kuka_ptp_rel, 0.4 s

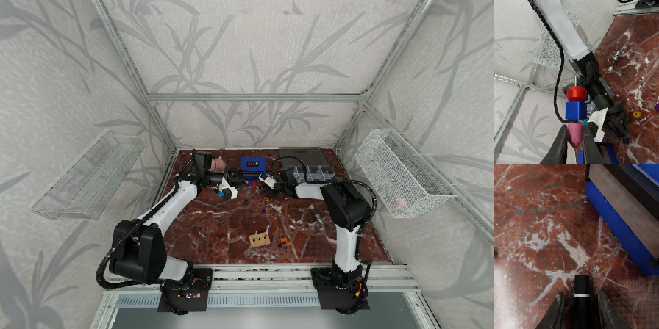R joints 24 120 65 9 -28 -27, 419 -33 16, 36 68 -64, 88 -47 1, 31. L joints -13 87 64 -17 71 103, 309 67 256, 2 -98 -21, -46 18 -87, 13. Camera -45 55 798, 63 1 -77, 0 -100 -1

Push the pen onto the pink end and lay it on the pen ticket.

R: PTP_REL {A1 0.04, A2 0.20, A3 -0.04, A4 0.23, A5 0.05, A6 -0.30}
R: GRIP(19.5)
L: GRIP(0.0)
